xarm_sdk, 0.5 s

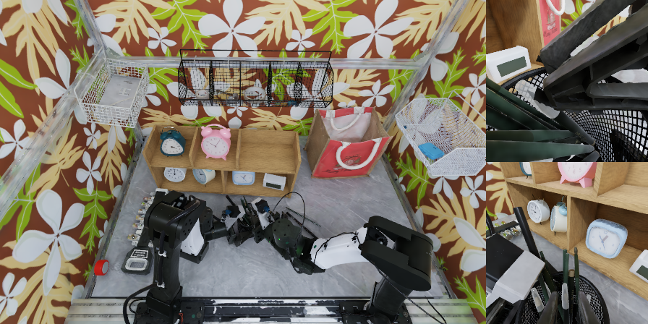R 281 59 117, 78 57 -25, 59 -80 2, 19. L 282 66 47, 34 -92 -19, -94 -35 1, 83. Camera -124 97 872, 64 -1 -77, 0 -100 1
right.set_servo_cartesian([281.4, 59.4, 117.2, 176.4, -75.6, 40.0])
right.set_gripper_position(176)
left.set_servo_cartesian([281.9, 65.8, 46.5, 176.3, -79.0, -65.8])
left.set_gripper_position(754)

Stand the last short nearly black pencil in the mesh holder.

right.set_servo_cartesian([274.0, 59.4, 129.2, 177.3, -76.9, 40.7])
right.set_gripper_position(179)
left.set_servo_cartesian([281.8, 65.7, 46.5, 176.1, -78.9, -65.7])
left.set_gripper_position(703)
